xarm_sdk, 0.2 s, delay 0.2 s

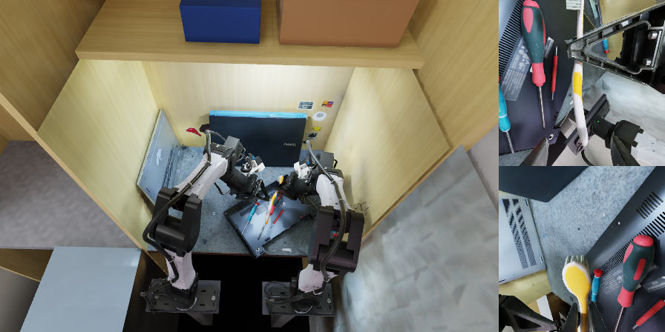R 335 -114 120, 28 70 -66, -21 -63 -75, 9. L 279 -49 152, -21 -71 -67, -27 -62 74, 53. Camera -146 -5 973, 56 -1 -83, 2 -100 2
right.set_servo_cartesian([334.8, -113.7, 120.3, -131.5, -1.4, -20.5])
right.set_gripper_position(79)
left.set_servo_cartesian([279.3, -48.8, 152.4, 132.2, -3.3, -19.7])
left.set_gripper_position(490)

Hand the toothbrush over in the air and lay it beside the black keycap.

right.set_servo_cartesian([329.2, -110.3, 113.4, -130.5, 0.4, -20.5])
right.set_gripper_position(0)
left.set_servo_cartesian([266.8, -65.2, 128.7, 130.3, 0.2, -19.8])
left.set_gripper_position(497)
